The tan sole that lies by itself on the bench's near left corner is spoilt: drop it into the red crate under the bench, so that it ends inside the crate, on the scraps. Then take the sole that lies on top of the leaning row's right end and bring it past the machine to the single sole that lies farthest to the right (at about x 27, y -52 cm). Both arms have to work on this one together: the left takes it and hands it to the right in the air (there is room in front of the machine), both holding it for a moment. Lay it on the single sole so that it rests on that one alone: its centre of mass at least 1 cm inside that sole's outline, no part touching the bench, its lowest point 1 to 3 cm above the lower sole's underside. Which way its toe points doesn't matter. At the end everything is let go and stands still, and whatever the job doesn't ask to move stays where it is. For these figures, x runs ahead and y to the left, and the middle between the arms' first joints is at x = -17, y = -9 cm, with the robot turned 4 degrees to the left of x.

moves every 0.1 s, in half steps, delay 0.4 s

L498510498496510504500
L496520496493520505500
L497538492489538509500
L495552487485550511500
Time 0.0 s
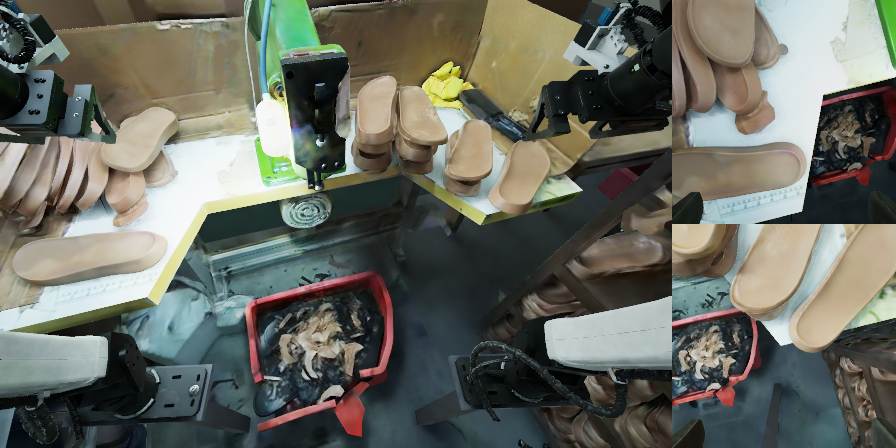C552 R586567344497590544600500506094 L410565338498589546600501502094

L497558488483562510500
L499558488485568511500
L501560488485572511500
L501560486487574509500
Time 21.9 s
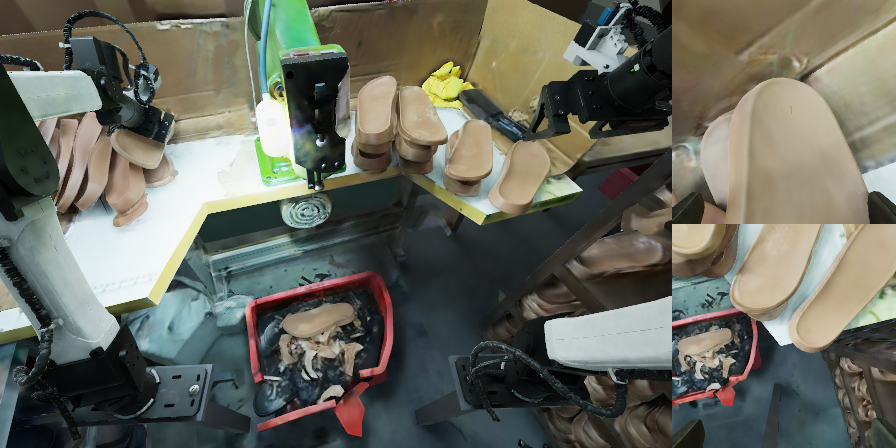C552 R586567344497590544600500506094 L388605409477568570590542489093

L483556472484496500500
L483556472484496500500
L483552472484494502500
L483550472482494502500
L483550470482494502500
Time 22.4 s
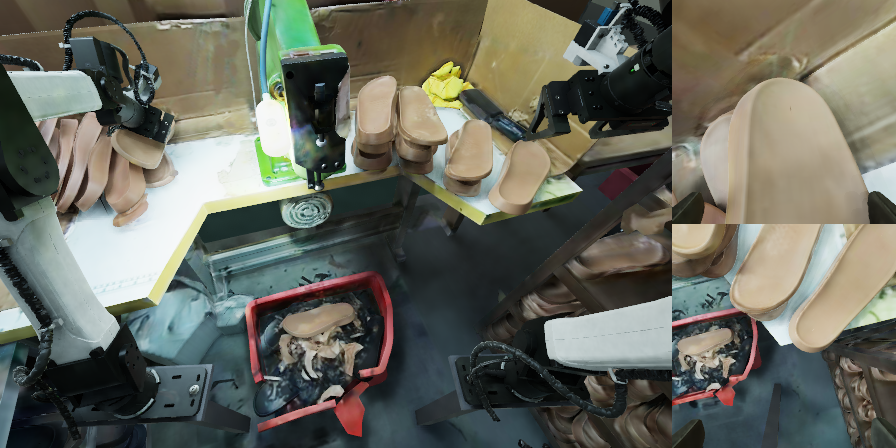C552 R586567344497590544600500506094 L388605409477568570590542489093

L483548470482492502500
L483550470482492502500
L481548470482492502500
L483548470482492502500
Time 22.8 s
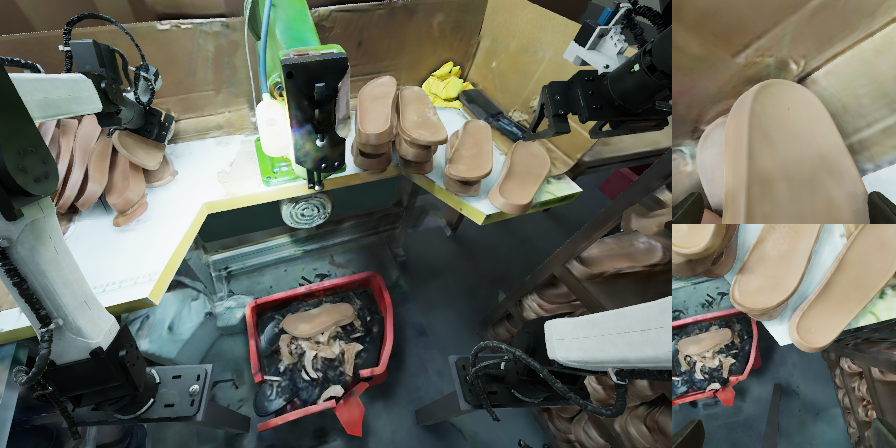C552 R586567344497590544600500506094 L388606410479567571590541489093

L481548470482492504500
L483548470482492502500
L483550470480492502500
L483548470480492502500
L500500500500500500500
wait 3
L504496496496498502500
L509488495492496501500
L513482493490496503500
L517476490486494503500
L523472488486494503500
L527468487484494502500
L527472490488496501500
L525478494492496499500
L524484496
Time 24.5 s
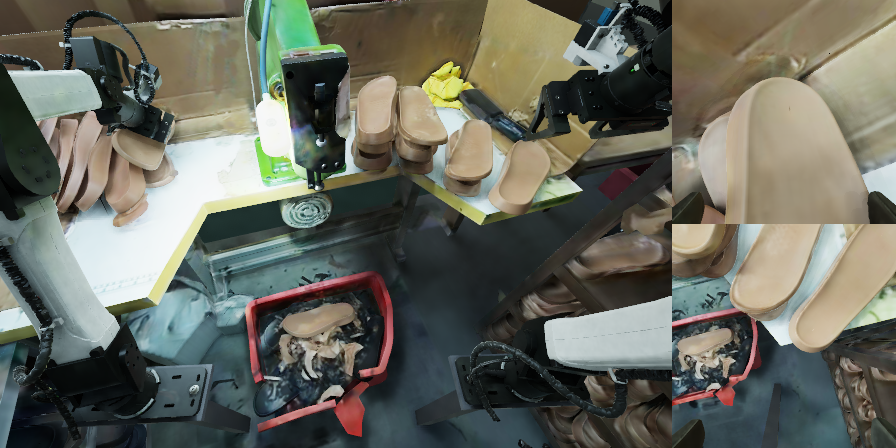C552 R586567344497590544600500506094 L388605409477569569590541488093

L526486498
L526484500
L526486500
L526486500
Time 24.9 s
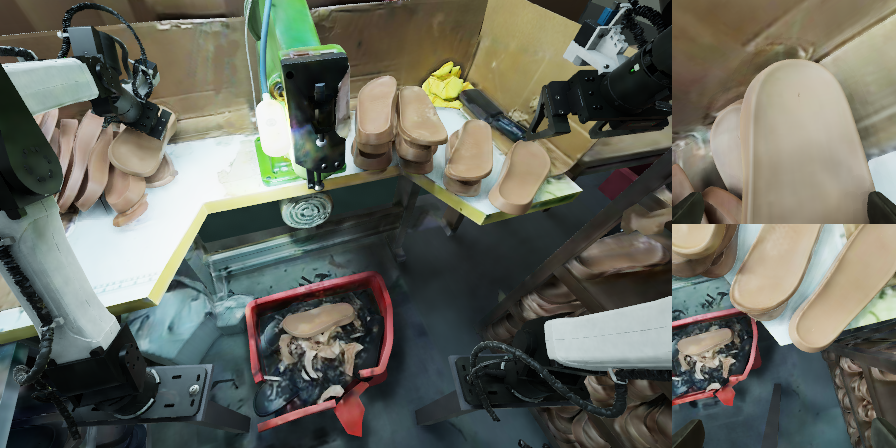C552 R586567344497590544600500506094 L387603408474572565590543489093

L526486500
L526484500
L526486500
L524486502
L524484504
L524484504
L530484503502500496500
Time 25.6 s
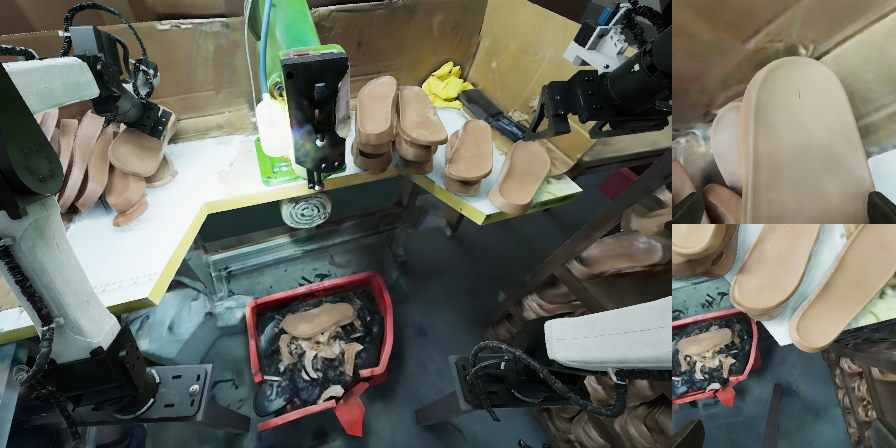C552 R586567344497590544600500506094 L387603407473572564590543489093

L536484501502498496500
L536484501
L540482500503496494500
L542480502505494494500
L538478502507496495500
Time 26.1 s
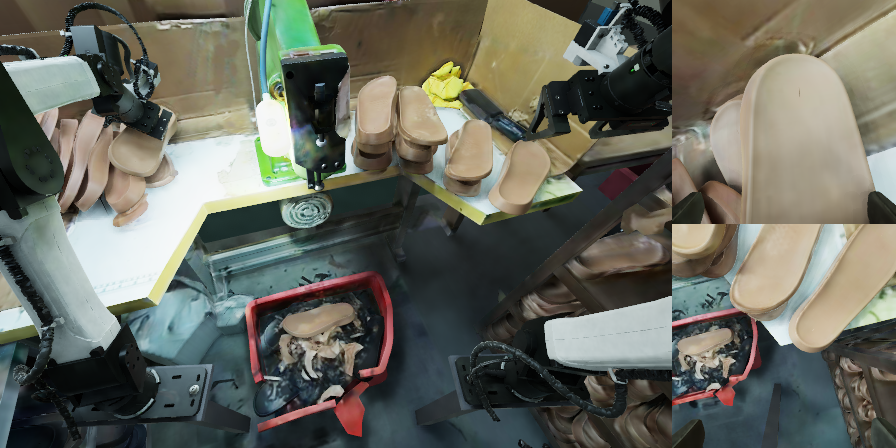C552 R586567344497590544600500506094 L387603407472573563590543490093

L536476503507498495500
L528476505507500495500
L526476504507500495500
L526474506509502495500
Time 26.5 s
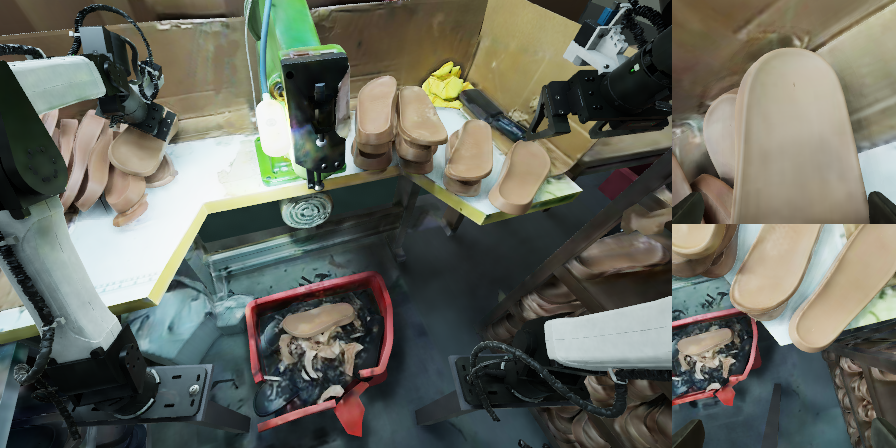C552 R586567344497590544600500506094 L389604406470574560590543492093

L526474506509502495500
L527474509509502495500
L527472509508502497500
L526474506508502497500
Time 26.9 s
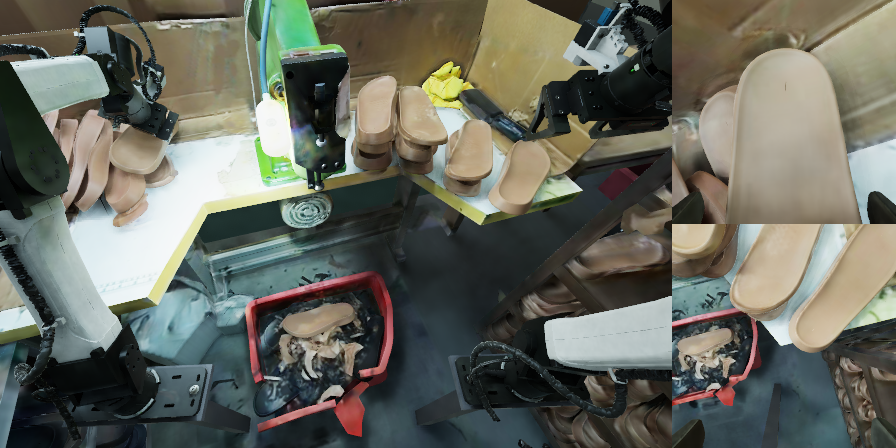C552 R586567344497590544600500506094 L390604406469574560590543492093

L527472509509502495500
L527474509509504495500
L527474509509504495500
L529474509509504495500
L529474509509504495500
L528490505507504495500
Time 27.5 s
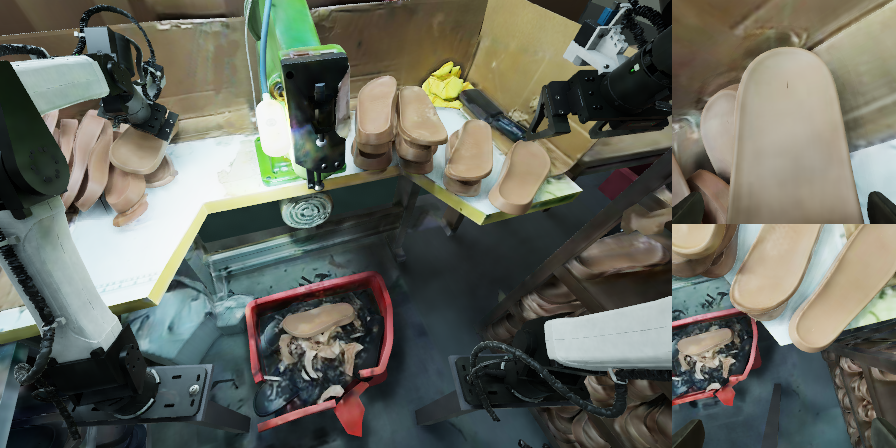C552 R586567344497590544600500506094 L390604406469574559590544493093

L528502501503504494500
L528510499503504494500
L521504508508502497500
L517500516514500497500
L512490525520498500500
L512486527520498498500
L510484527522498500500
L508486525522496500500
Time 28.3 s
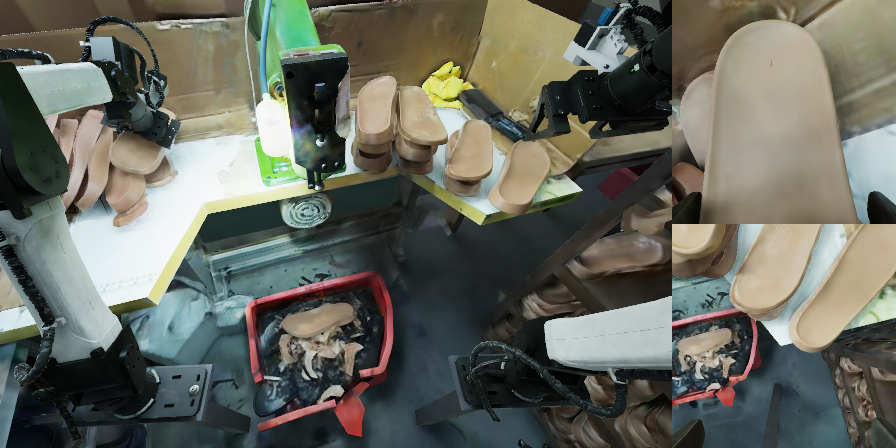C552 R586567344497590544600500506094 L390609404469577556590543491093

L504488524522496500500
L506482523520496500500
L510478523520498498500
L516474524518500498500
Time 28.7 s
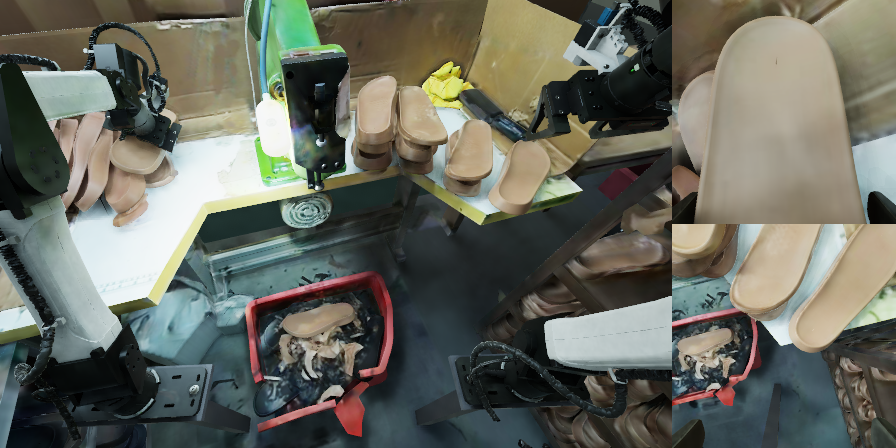C552 R586567344497590544600500506094 L389611404467574558589545494093

L516474522516500498500
L518474522514502497500
L516474520514502497500
L516474520515502495500
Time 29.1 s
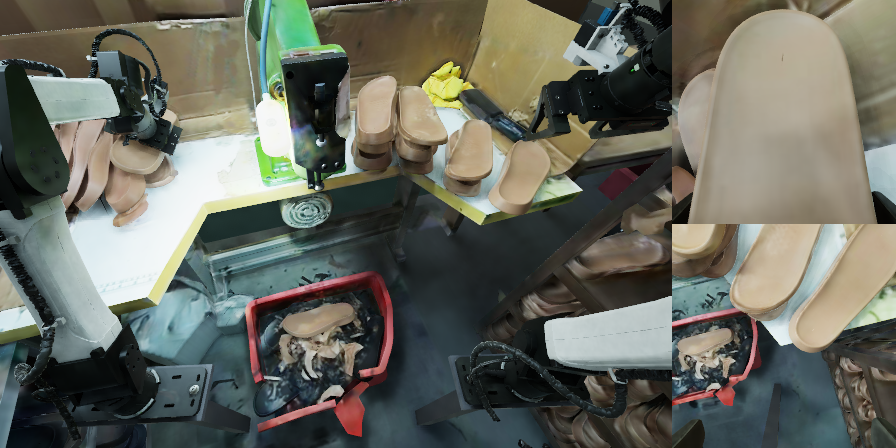C552 R586567344497590544600500506094 L388613405465572560589546497093

L516474520515502495500
L518474520515502495500
L520474520514502497500
L520476520514502497500
L518474520515502495500
L516476518515502495500
L518476518515502495500
L520476520515502495500
L520476520515502495500
L518474520515502495500
L518474520515502495467
L520474520515502495467
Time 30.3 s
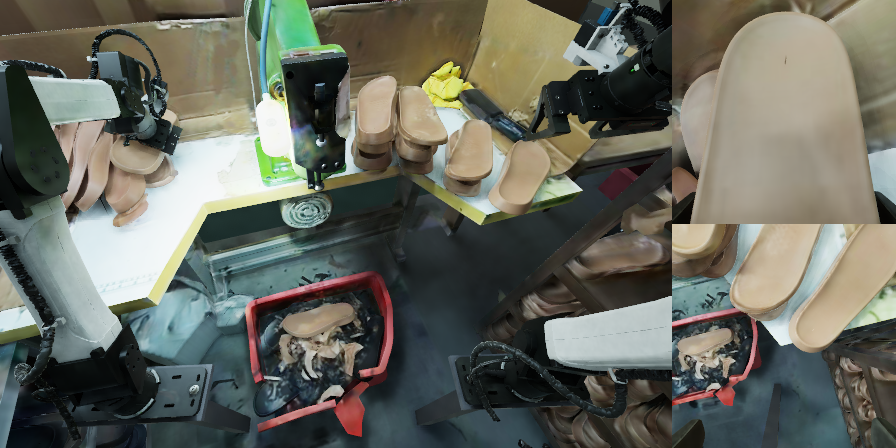C552 R586567344497590544600500506094 L388612405464571560588547498093

L520474520515502495474
L520474520515502495474
L518474518515502495474
L533448515515502495490
L543424512512502497490
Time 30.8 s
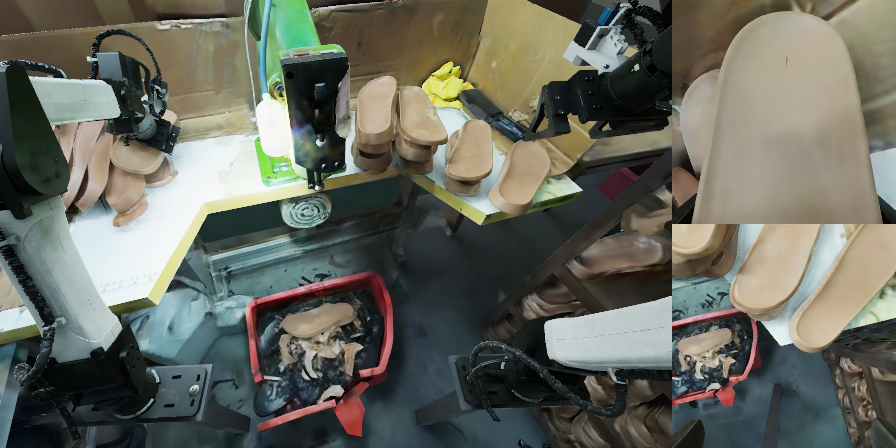C552 R586567344497590544600500506094 L388612405464571560588547498087

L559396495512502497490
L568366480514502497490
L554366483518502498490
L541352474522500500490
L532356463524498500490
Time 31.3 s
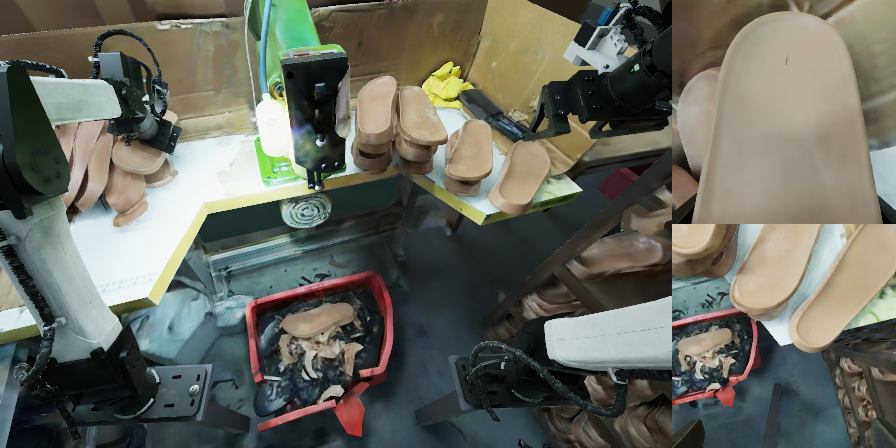C552 R586567344497590544600500506094 L389613405464572559589546498087

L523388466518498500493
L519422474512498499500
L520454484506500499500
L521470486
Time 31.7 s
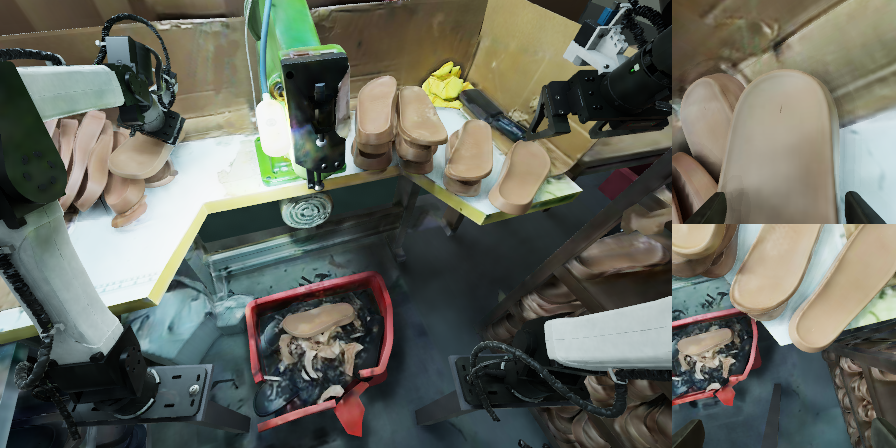C552 R586567344497590544600500506094 L397604402466572560589545496064

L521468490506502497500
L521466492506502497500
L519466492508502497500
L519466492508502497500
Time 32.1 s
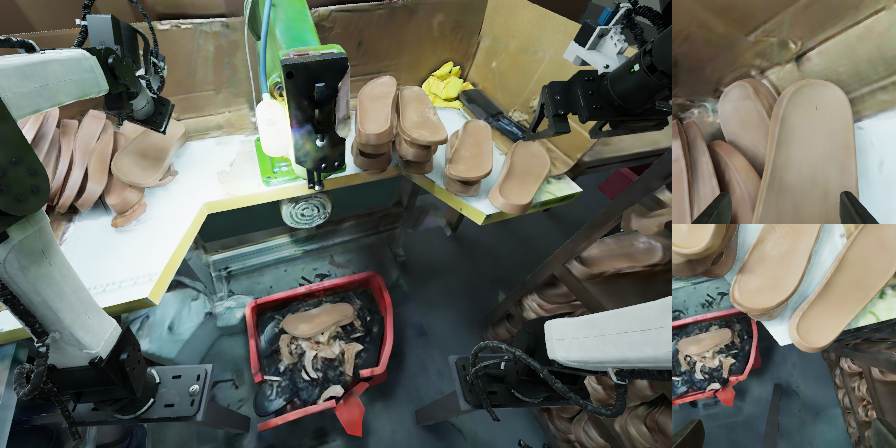C552 R586567344497590544600500506094 L397596399464569562589546500061

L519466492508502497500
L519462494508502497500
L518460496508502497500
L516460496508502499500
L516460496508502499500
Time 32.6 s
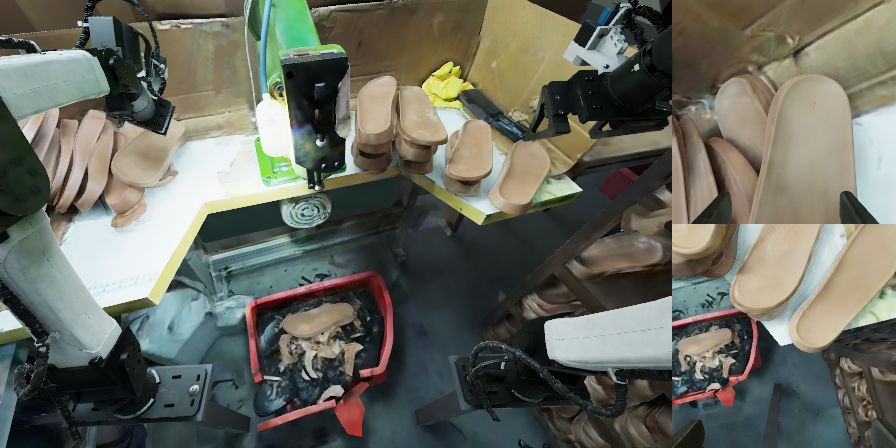C552 R586567344497590544600500506094 L397597398464570561589546499061

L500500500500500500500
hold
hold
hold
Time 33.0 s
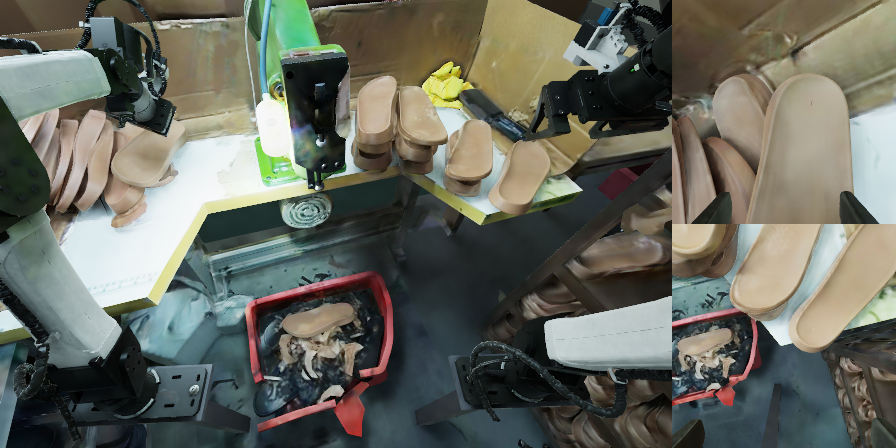C552 R586567344497590544600500506094 L398597398464570561589546499061

L504512500498504500533
L504524502498508498533
L504522502498508498520
L507522507498510498500
L509518513500512496500
L507522515500514496500
L507522513500512496500
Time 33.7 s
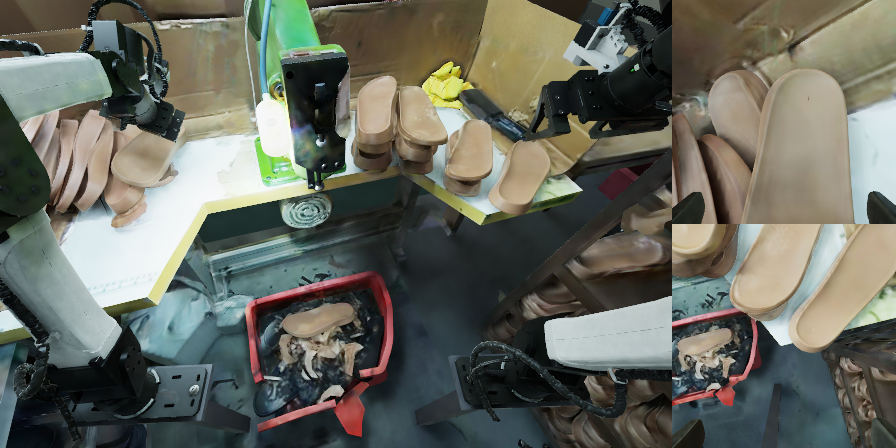C552 R586567344497590544600500506094 L398599397464572560589546498093

L505524513500512496500
L505522515500512496500
L507524515500514496500
L505526515500514496500
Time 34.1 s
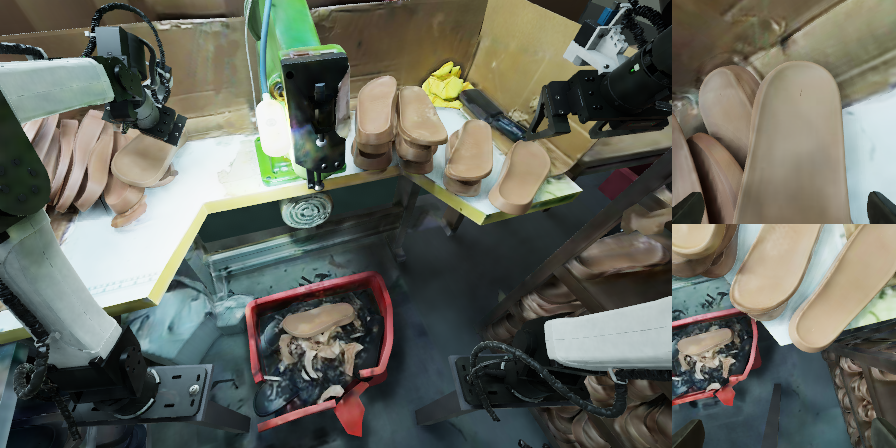C552 R586567344497590544600500506094 L398601397466572560589546496093

L507522513500512496500
L507514513502510496500
L507508515502508496500
L505506513502508496500
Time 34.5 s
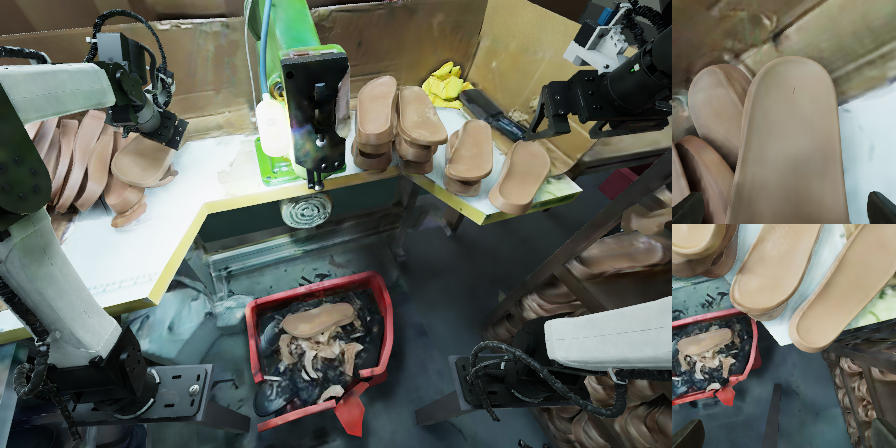C552 R586567344497590544600500506094 L398604397468573560589545493093

L505506513502508496500
L505504513502508498500
L505506513502508498500
L505504513504506498500
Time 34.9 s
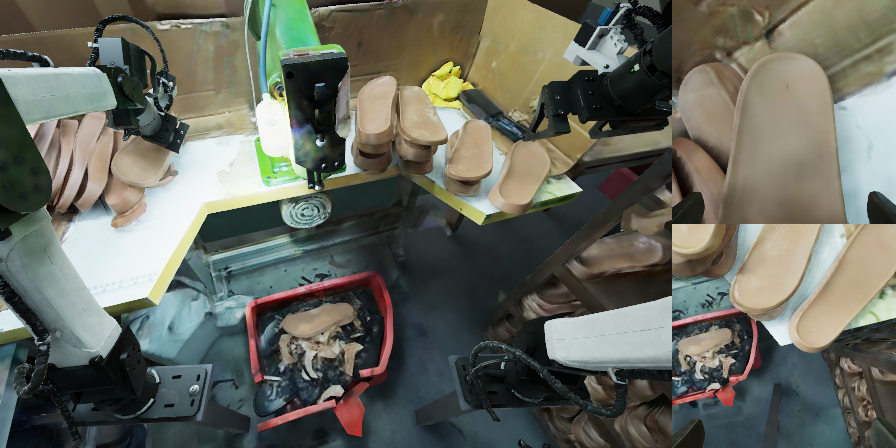C552 R586567344497590544600500506094 L398605397469574560589544491093

L505504513504506496500
L505506513502506496500
L505506511502506496500
L505504511502506496500
L505506511502506496500
L505506511502506496500
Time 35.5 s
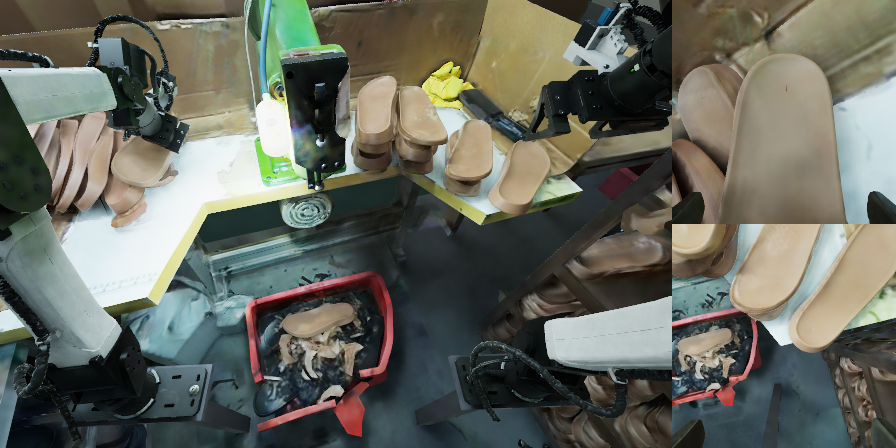C552 R586567344497590544600500506094 L398605397469574560589545491093

L497518512502506496500
L491528511502506496500
L489530511502506498500
L491530511502508498500
L495524514504508498500
L495520516504508496500
L495520516504508496500
L497516514504508496500
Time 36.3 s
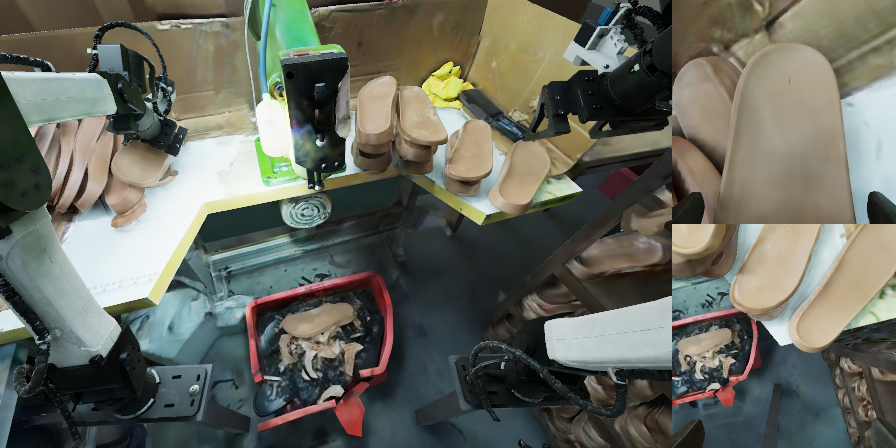C552 R586567344497590544600500506094 L396608397469574559589544491093

L499518512504508498500
L499518512504508498500
L499518512504508496500
L499514512502508496500
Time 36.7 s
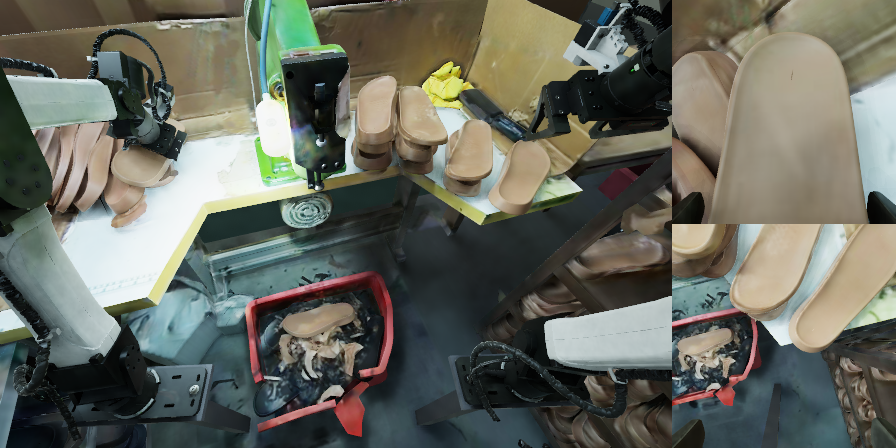C552 R586567344497590544600500506094 L395611397469574559589544491093

L501508512502508496500
L505506513502508498500
L507504513504508498500
L507504513504508498500
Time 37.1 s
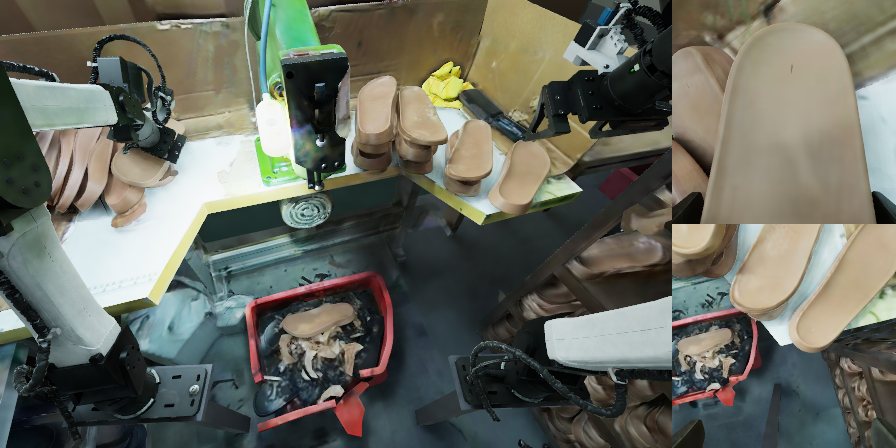C552 R586567344497590544600500506094 L394613397469574560589545491093

L507504513504508496500
L507504513502506496500
L507506511502506496500
L507504511502506498500
L505504511502506498500
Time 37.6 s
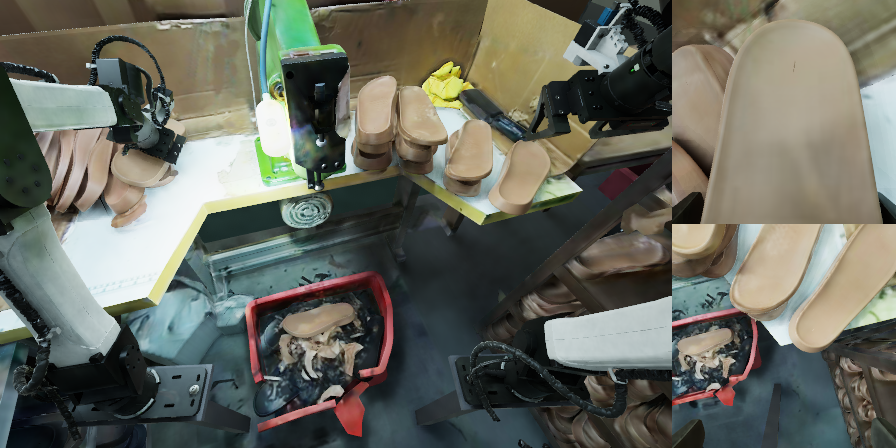C552 R586567344497590544600500506094 L393613397469574560589545491093

L505504513502506498500
L507504513502506496500
L505504513502506496500
L505504511502506498463
L505504511502506498462
L505502513502506498470
L505502511502506498470
L505502513502506498470
L505502513504506496490
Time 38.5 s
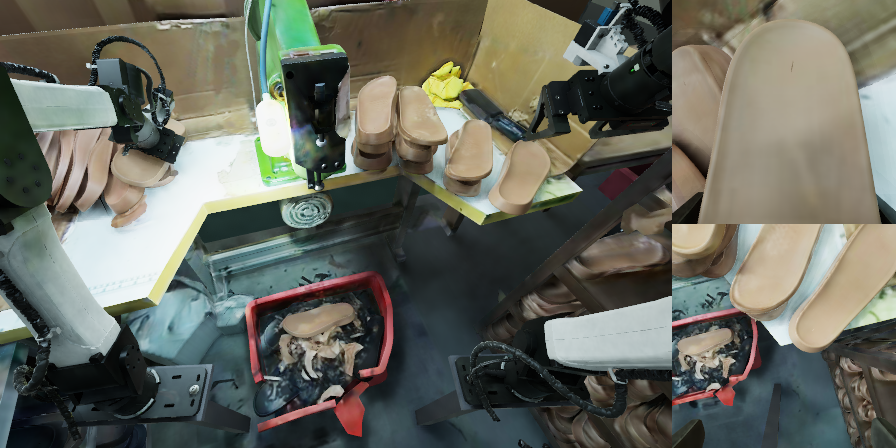C552 R586567344497590544600500506094 L393613397469574560589544491086

L505502513502506498490
L505502511502506498490
L505502511502506498490
L505502511502506498490
L505502511502506498490
L505502511502506498490
L505502511502506498490
L505502511502506498490
L505502511502506498490
L505502511502506498490
L503502510
L503502510
L501502508
L501502508
